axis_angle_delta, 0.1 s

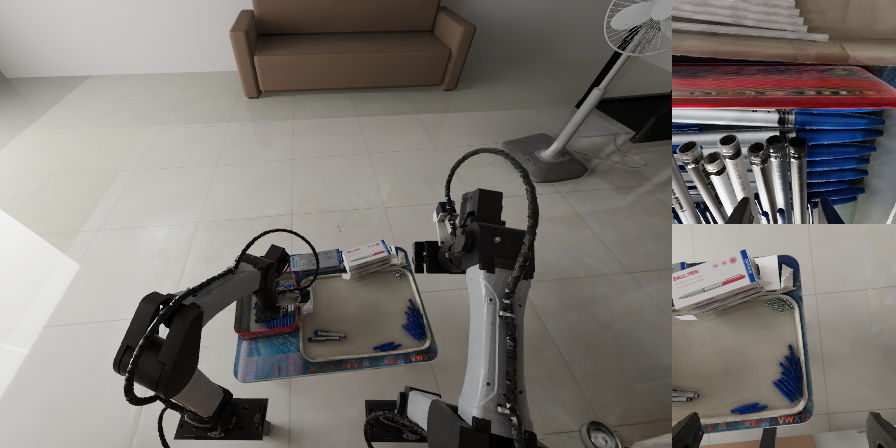R 275 -274 312, 48 0 -88, 1 -100 0, 93. L 258 140 47, -1 1 -100, -99 -16 0, 39. Camera -53 -47 824, 64 0 -76, 1 -100 1

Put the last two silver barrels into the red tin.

right position: 0.0 0.0 0.0
left position: -0.5 -0.7 2.5; rotation: -0.02 0.15 -0.99 1.7; gripper: 4.0
